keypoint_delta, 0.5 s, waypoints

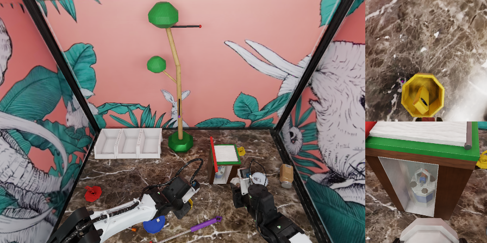R 216 715 340, -17 50 85, 98 -1 20, 45. L -1 807 297, 36 88 30, 61 2 -79, 10. Camera 882, -1 71 70, 100 1 0

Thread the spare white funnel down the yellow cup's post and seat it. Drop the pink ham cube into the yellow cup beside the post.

R500500500544500508456501491 L491509514506502474523502474
